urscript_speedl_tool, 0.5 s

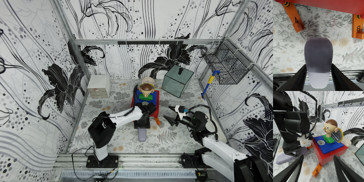R 202 696 387, -83 9 55, 55 -4 83, 79. L 32 816 336, 4 100 -1, 100 -4 -1, 56. Camera 901, -1 77 63, 100 1 0

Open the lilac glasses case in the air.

speedl(in_tool([0.064, -0.041, 0.086, 0.30, 0.33, -0.27]), a=5) # right
rq_move(40) # right
speedl(in_tool([0.089, -0.003, -0.182, -0.40, -0.03, -1.01]), a=5) # left
rq_move(148) # left
